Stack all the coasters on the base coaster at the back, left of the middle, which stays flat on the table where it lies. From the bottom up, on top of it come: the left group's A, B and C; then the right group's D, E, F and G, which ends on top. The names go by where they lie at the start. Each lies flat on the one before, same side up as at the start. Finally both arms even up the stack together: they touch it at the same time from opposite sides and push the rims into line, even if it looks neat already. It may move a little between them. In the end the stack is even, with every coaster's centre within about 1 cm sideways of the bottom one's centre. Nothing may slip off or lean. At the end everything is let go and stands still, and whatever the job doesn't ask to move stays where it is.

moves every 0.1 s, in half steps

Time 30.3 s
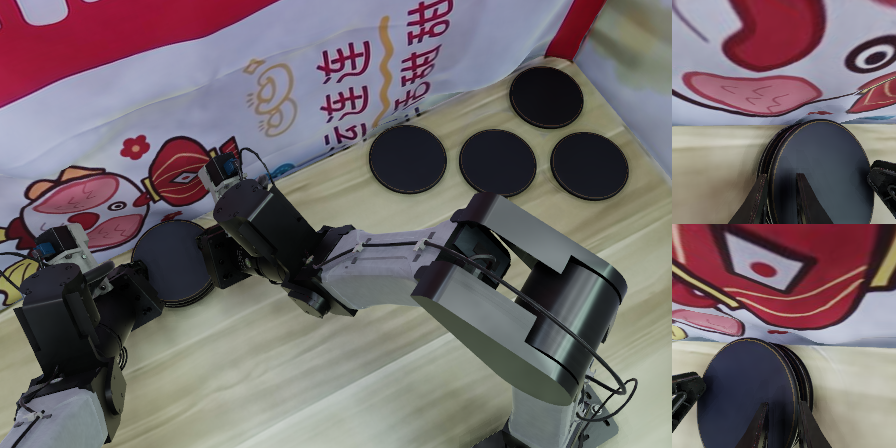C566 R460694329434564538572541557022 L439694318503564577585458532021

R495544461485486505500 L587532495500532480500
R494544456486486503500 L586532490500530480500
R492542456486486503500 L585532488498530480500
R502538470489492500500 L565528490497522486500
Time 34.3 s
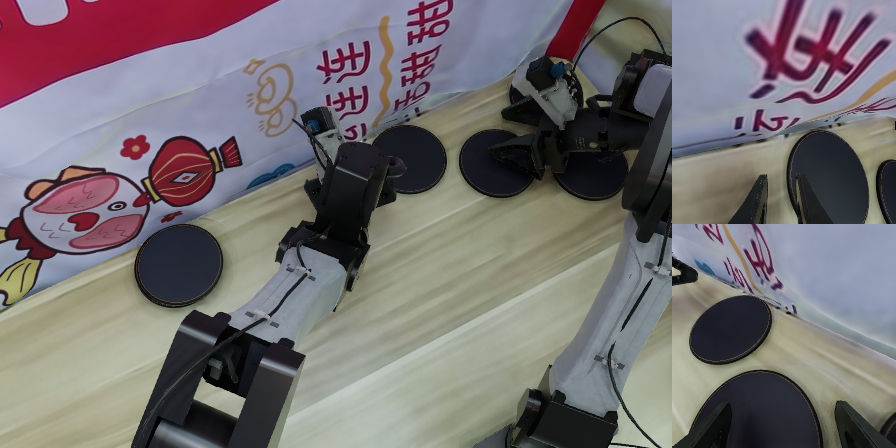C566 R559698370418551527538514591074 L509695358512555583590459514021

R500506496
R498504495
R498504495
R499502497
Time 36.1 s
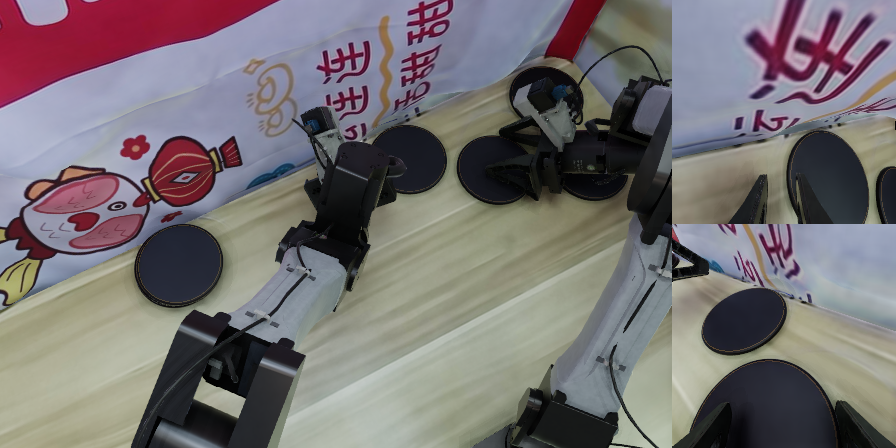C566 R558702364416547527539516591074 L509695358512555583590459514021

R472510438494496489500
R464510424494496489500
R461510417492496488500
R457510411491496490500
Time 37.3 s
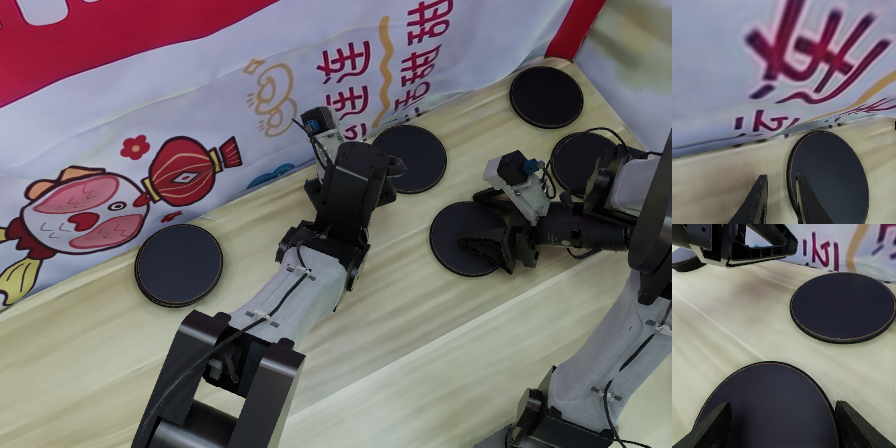C566 R547701339417548527539516591074 L509695358512555582590459514021

R508442549508504492500 L503506503
R495450548495520496487 L506506502
R486462550483536499487 L507502503
R476472564468558510476 L508492506
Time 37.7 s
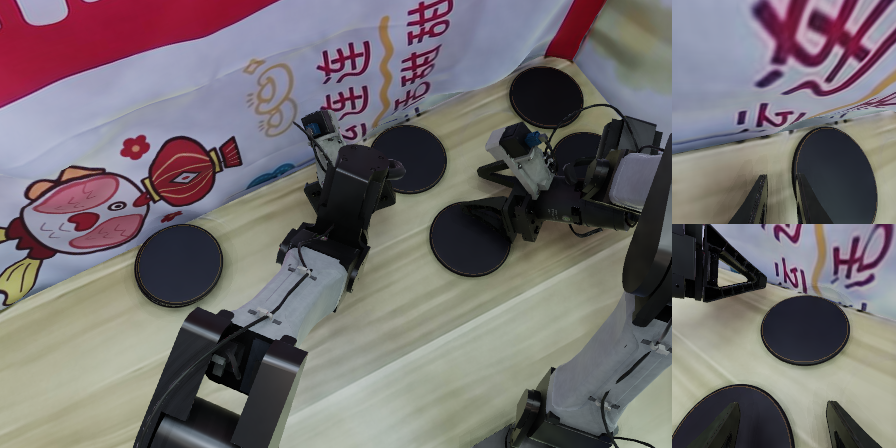C566 R547696348422549538549510587057 L509697358512556582590460515021

R472482573452576521482 L512486507
R475488576445582529478 L515486506
R480494574443584533486 L516490504
R488504566452574528486 L516502502
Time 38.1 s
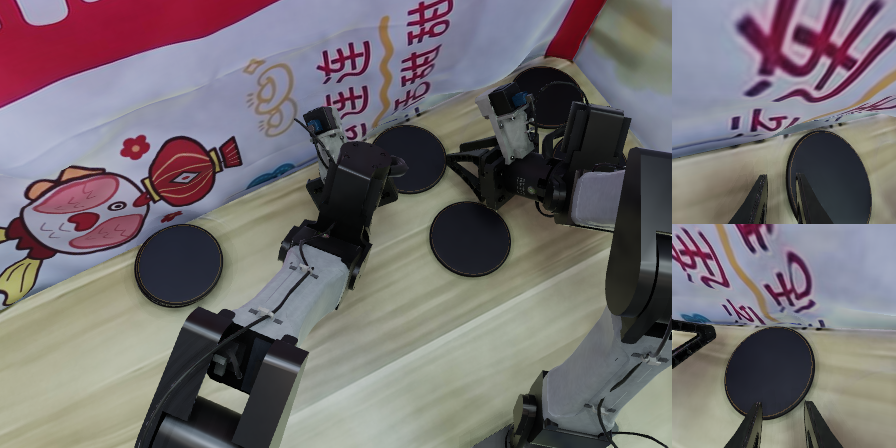C566 R542694361433549555572528563029 L510696359512555582590459514021

R492516560458564522491 L514510502
R497528538468548515494 L514516502
R500530526479534509500 L512516503
R503514519490520502500 L511504505
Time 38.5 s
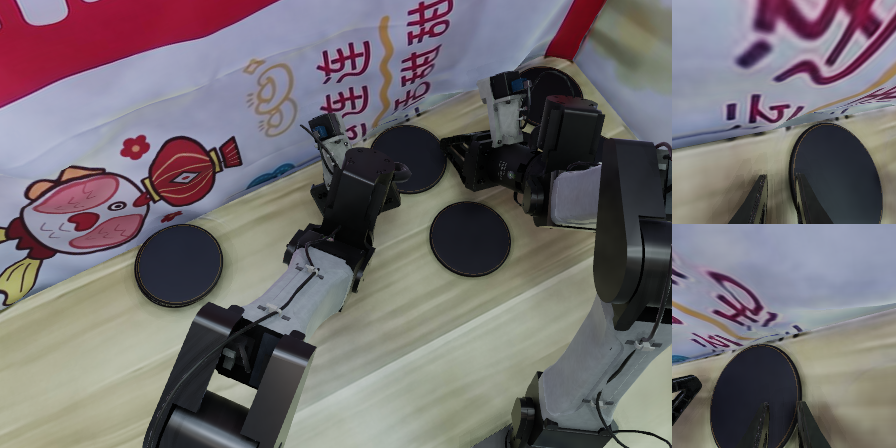C566 R541697366441553561581542541021 L511700358513557581590460514021

R500508511496512500500 L509494504
R497500507499506497500 L507488505
R495498507 L507486505
R494498504 L507486505
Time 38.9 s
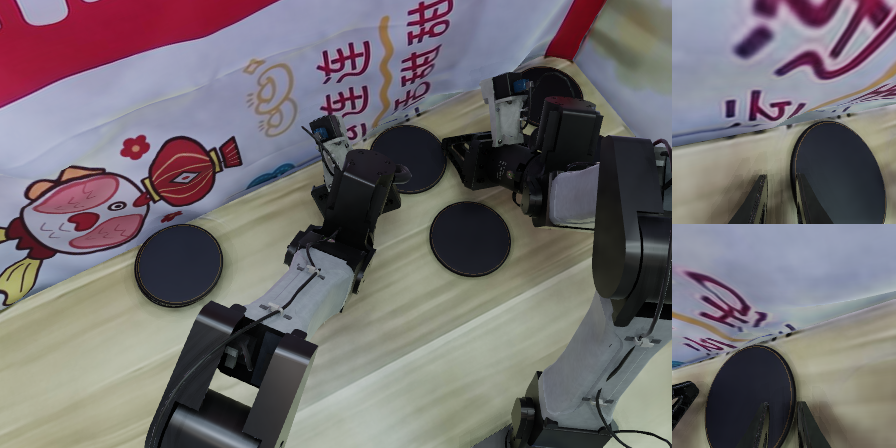C566 R541698367443553562582543538021 L512701359513556582590460514021

R494498504 L507486505
R496496505 L506490502
R500496504 L504492502
R500494504 L500496500
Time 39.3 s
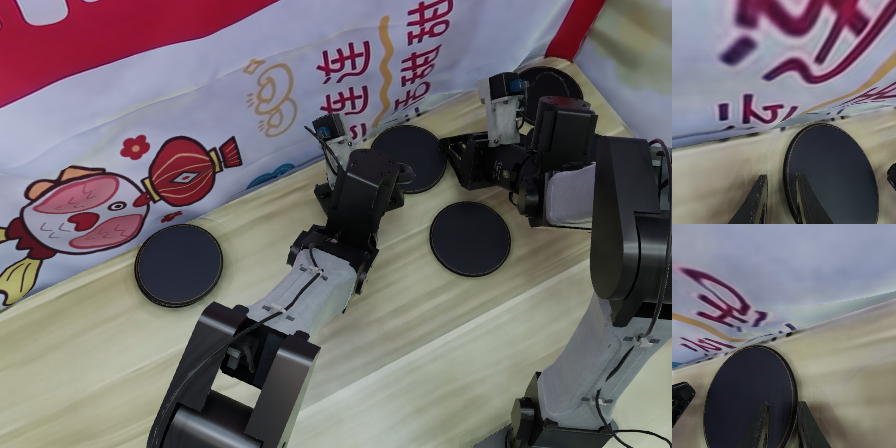C566 R541699367444555562582543537021 L512700359513555582590459513021

R500494504
R499494502
R499494502
R499494502
R499494502
R499494502
R499494502
R499494502
R499494502
R499494502
R499494502
R499494502
R499496502
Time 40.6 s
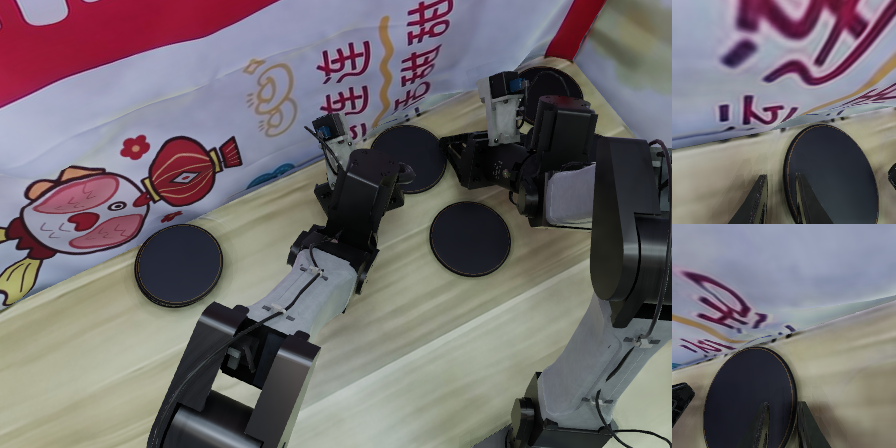C566 R541698367444554563583542537021 L512699359513555583590459513021

hold
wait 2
R503518499 L504508502
R508540497497500501500 L507518503498500499500
R506550492493500501500 L507524503
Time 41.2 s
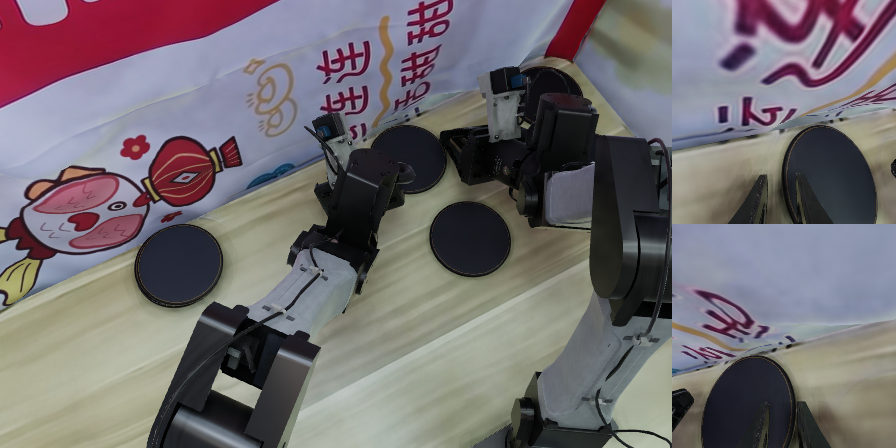C566 R541698369444552565583540539021 L513699359513554583590459513021

R501560481488500504500 L507528503
R498554478487502501500 L506546496493500501500
R498558473483504499500 L504558491490502504500
R491550470483502499500 L515558489488504502500
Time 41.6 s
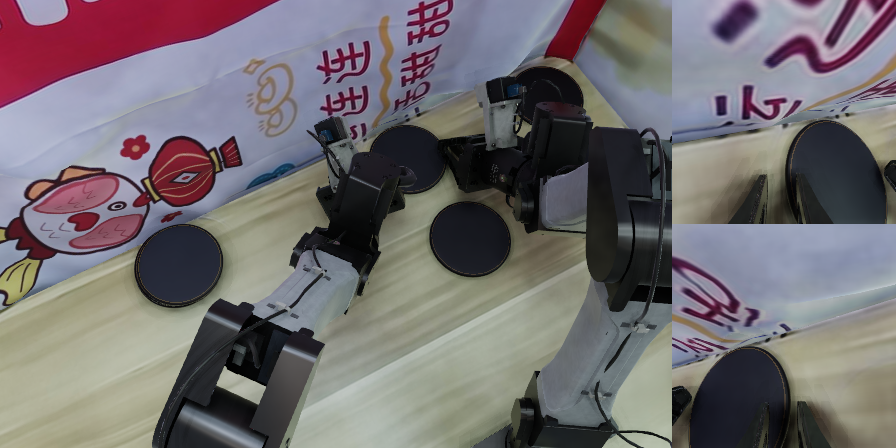C566 R541702368444553564583541538021 L513702359513555582590459513021

R482540471487500501500 L527556487487506501500
R478536469488496504500 L537552483487510499500
R479534467485494505500 L542550478488512497500
R474530468485492509500 L548538479489516495500
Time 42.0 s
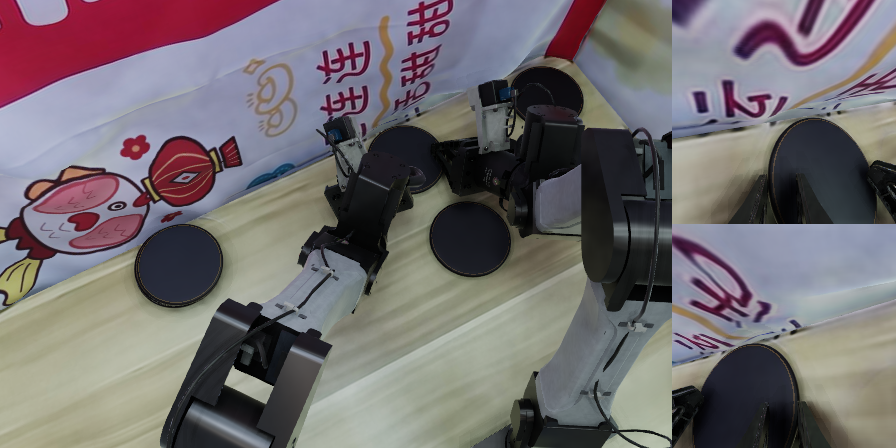C566 R538702367443553563582541540021 L516702359514555583590459512021

R465524464486486512500 L559526479490520492500
R464496468491486511500 L557478478498520490500
R463468469497484512500 L554430475503518488500
R462458462499484513500 L551422467503518488500
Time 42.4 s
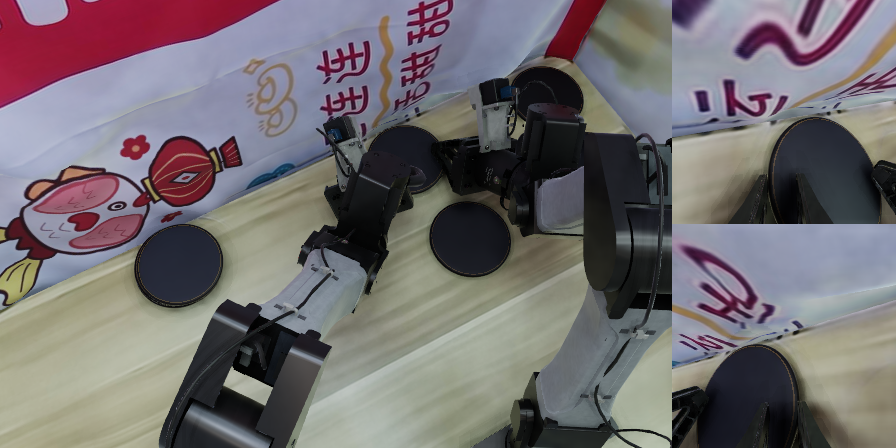C566 R538699367443552564582541540021 L516700359514555582590459513021

R460458455500484511500 L549416460505518487500
R461476443493484512500 L545430454503518488500
R460490436489484511500 L544450447500518489500
R460498440489484511500 L544460451499518491500
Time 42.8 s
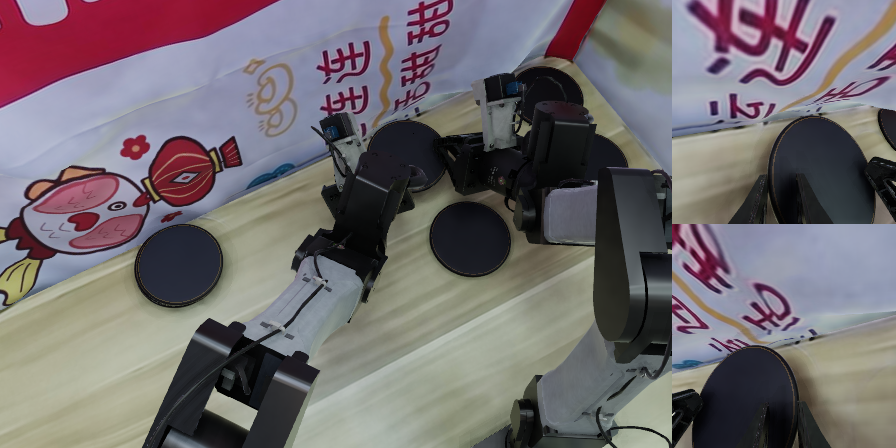C566 R537692363443550565582540541021 L515692355515554583590458511021

R460502444489484511500 L544464458500518489500
R464506457489484511500 L546470467502516490500
R466512462489486511500 L548474472502516490500
R466512466492486510500 L550476478502516490500
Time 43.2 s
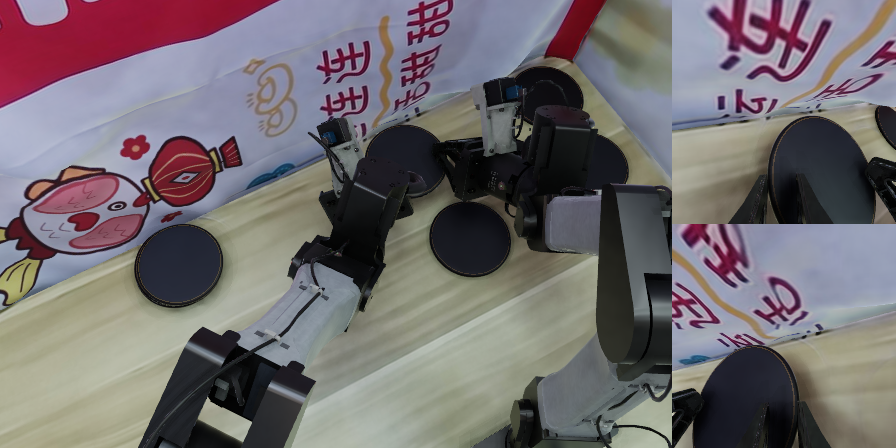C566 R537691361443551564582541541021 L515692352514554583590458512021

R466512468492486510500 L550476480502518490500
R466510468492484510500 L550474480502518490500
R467510471492484510500 L550474480502518490500
R468508474494486510500 L550474484502518490500
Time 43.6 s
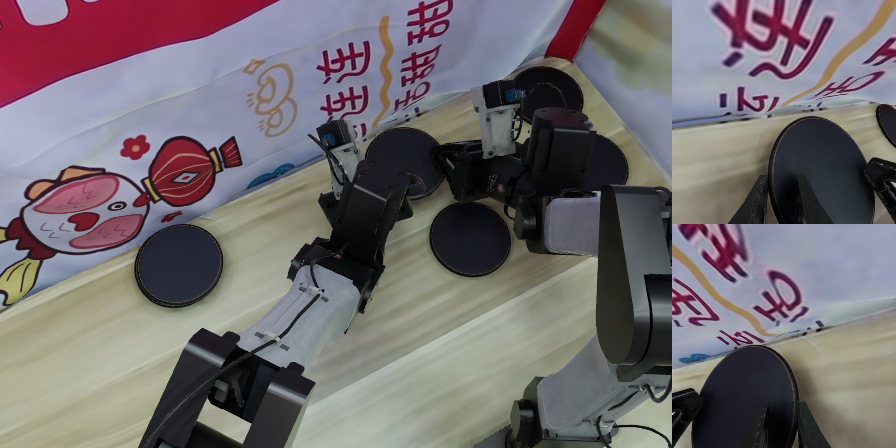C566 R537692360443551564582541540021 L514692352514554583590458512021

R468508474494486510500 L550474484502518490500
R468508472494486510500 L550474484502518490500
R468508474494484510500 L550474484502518490500
R468506474494484510500 L550474484502518490500
R468506474494484510500 L550474484502518490500
R459516468489482511500 L539484484500516489500
R450528460485482511500 L528496484498516490500
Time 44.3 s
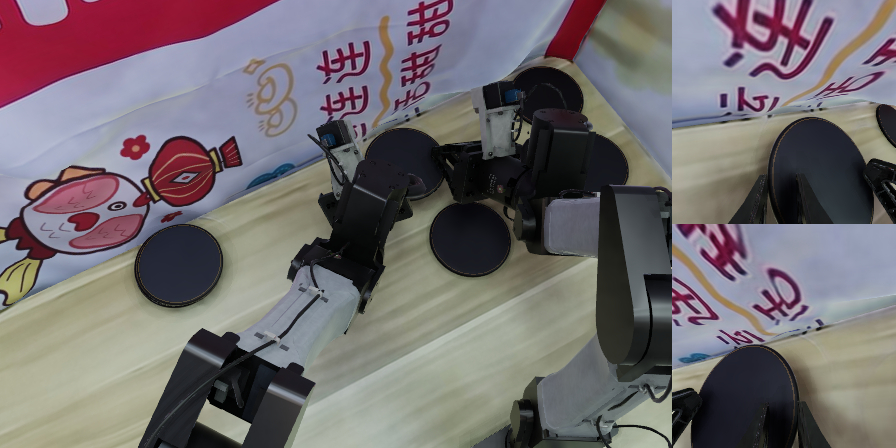C566 R536692360443552564582541540021 L514692352514554583590458512021

R432526450485480511500 L512496472498516490500
R418520442486478512500 L498492464498516488500
R397510435488476512500 L477482456498514488500
R387498433491478511500 L465472453501514487500
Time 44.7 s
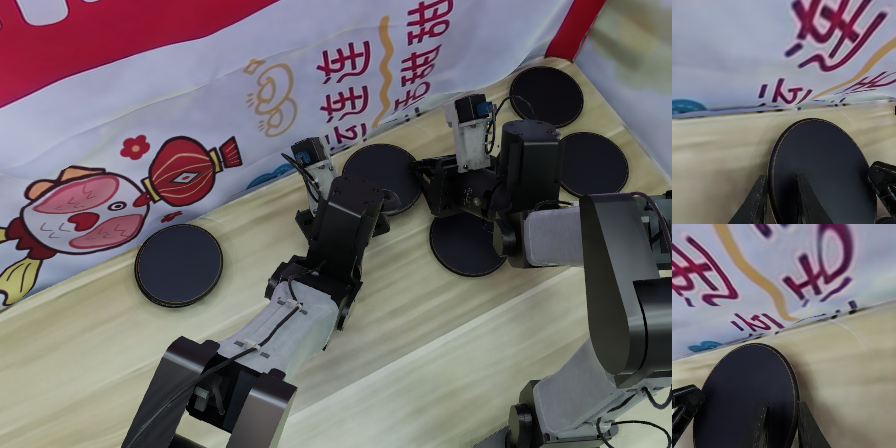C566 R527694354440554560580542542021 L505694346510556582590459517021

R374490428492478510500 L452468448501514487500
R371490425492478510500 L446470443503516488500
R364480432494480510500 L445474440503516488500
R362470442495482511500 L447478441500518489500
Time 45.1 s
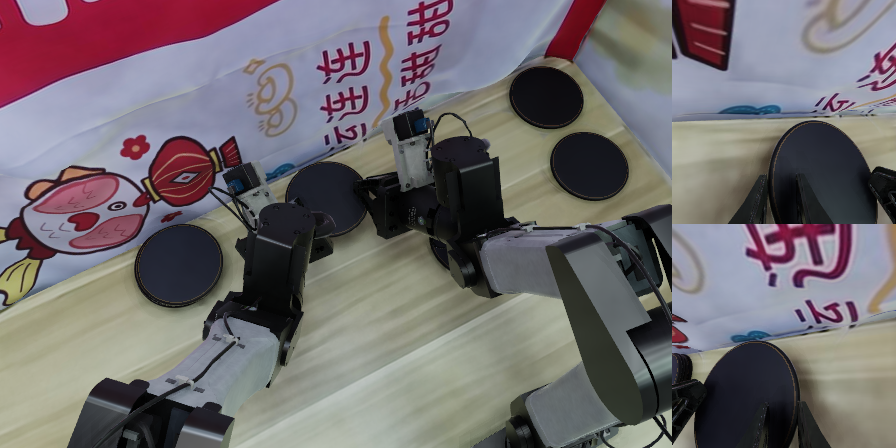C566 R508692346436554555577541549021 L485692337504555583588458523021

R361478444494482510500 L446482443500518489500
R359484448492484508500 L446482447502520490500
R356484451492484508500 L445484449503520488500
R356488451492484508500 L447490450502522490500
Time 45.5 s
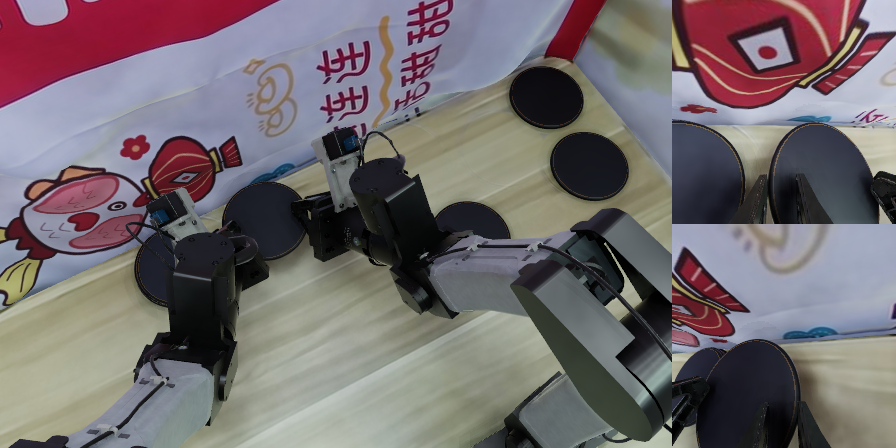C566 R487690338433554551574541554021 L466690328499555584586458529021

R360492450492486508500 L454494450500524489500
R362492451492486508500 L458494454500524489500
R375494457493486506500 L470496462502526490500
R385494459493486506500 L482498466502528490500
